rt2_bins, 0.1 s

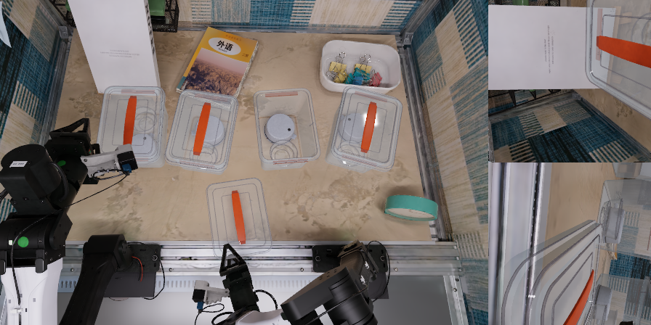R 7 20 38, 87 30 -39, 36 14 92, 62. L 239 307 282, 87 0 -50, -50 0 -87, 62. Camera 1 3 877, 30 -2 -96, 0 -100 3

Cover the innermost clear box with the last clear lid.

0 128 128 128 128 128 128 192 128 128 128 128 128 128 76
